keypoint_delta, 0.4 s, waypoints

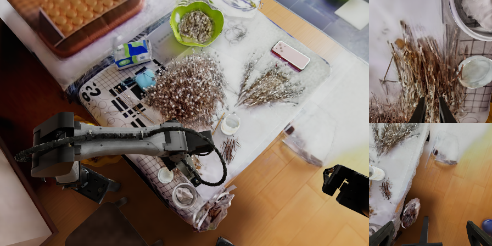R 357 475 34, 22 88 42, 89 -1 -46, 93. L -20 730 137, 2 100 1, -81 2 -58, 19. Camera 786, 0 94 34, 100 0 0

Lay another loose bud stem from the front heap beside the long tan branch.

R500500500 L505499495499500500508498502
